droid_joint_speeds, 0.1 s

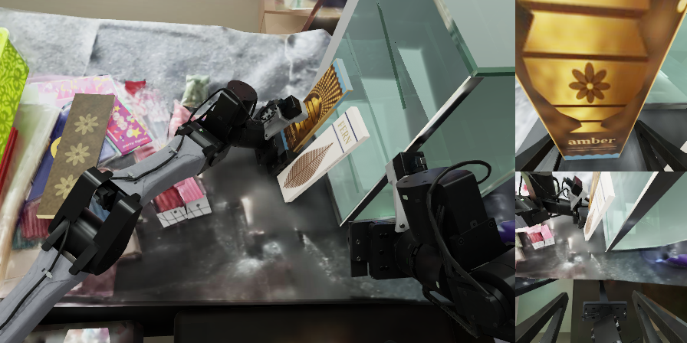R joints 24 54 78 -85 14 18, 179 -271 267, 51 -3 -86, 4 -100 6, 91. L joints -41 167 142 2 41 13, 463 -237 32, 8 -95 -31, -99 -11 6, 91. Camera -11 3 830, 44 -17 -88, -6 -99 15

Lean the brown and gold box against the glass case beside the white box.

[-0.02, 0.00, 0.00, 0.00, 0.00, 0.00, 0.00, 0.01, -0.19, -0.24, 0.18, 0.07, -0.09, 0.00]
